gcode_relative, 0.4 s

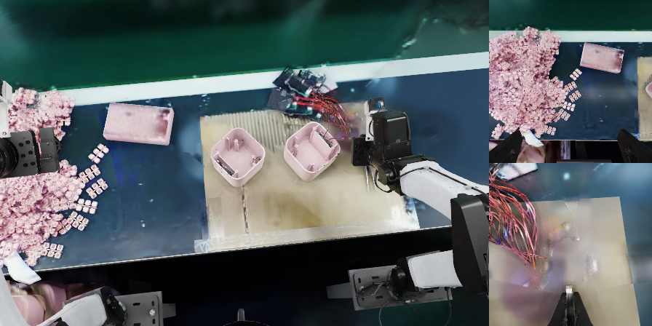R 333 -294 14, 57 -3 -82, -6 -100 -1, 8. L 276 360 310, 46 2 -89, 1 -100 -2, 95. Camera 1 29 958, 31 -3 -95, -11 -99 0

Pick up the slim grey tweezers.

T1 G91 G1 X0.0 Y0.0 Z0.0 A0.0 B0.0 C0.0 S2.9
